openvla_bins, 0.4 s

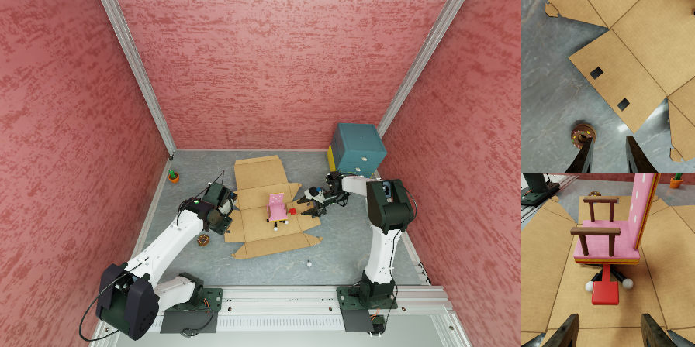R 180 149 913, -90 37 21, -17 -77 61, 52. L -152 191 800, 4 36 93, 86 46 -22, 32. Camera 869, 2 -64 -77

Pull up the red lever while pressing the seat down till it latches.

128 128 128 128 128 128 142 162 110 124 135 121 114 59
